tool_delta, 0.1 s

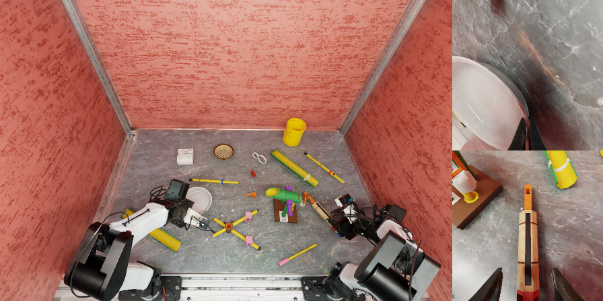R 428 826 343, -38 70 60, 85 1 52, 49. L -146 859 377, 17 92 35, -42 39 -82, 4. Camera 883, 1 77 63, 100 -1 0

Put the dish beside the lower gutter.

R500500500500500500500 L500500500500500500521
